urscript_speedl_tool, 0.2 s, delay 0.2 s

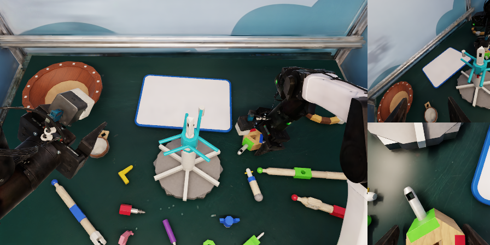R 209 681 381, -47 87 -13, -27 0 96, 77. L -162 382 257, 41 30 86, 77 40 -50, 55. Camera 703, 1 84 54, 100 -1 0

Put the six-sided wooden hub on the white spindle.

speedl(in_tool([0.000, 0.000, 0.000, 0.00, 0.00, 0.00]), a=5) # right
rq_move(49) # right
speedl(in_tool([0.000, 0.000, 0.000, 0.00, 0.00, 0.00]), a=5) # left
rq_move(109) # left
